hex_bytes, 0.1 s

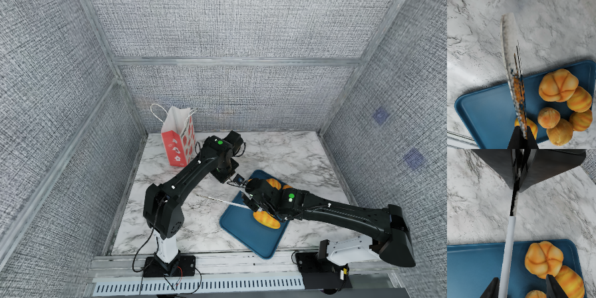R 102 686 351, -34 69 63, 62 -34 71, 39. L 21 686 416, 13 98 16, 71 -20 67, 5. Camera 881, 1 77 64, 100 -1 0

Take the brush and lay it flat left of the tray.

80B7FF7DE80080080094E7FE7F28017FC7F67FCFFF
